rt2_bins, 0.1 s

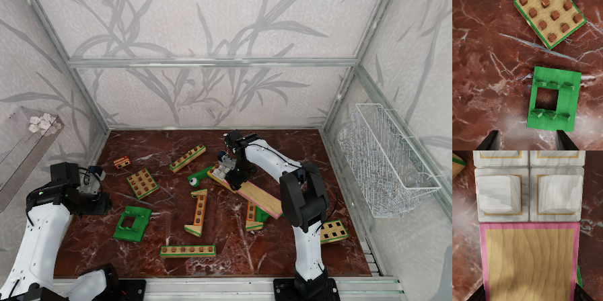R 357 -104 98, 6 10 -99, 73 -68 -3, 63. L 229 355 172, 42 1 -91, 0 -100 -1, 47. Camera -130 -57 876, 64 0 -77, 0 -100 -1

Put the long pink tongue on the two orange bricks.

0 120 132 127 128 126 115 196 128 128 128 128 128 128 127
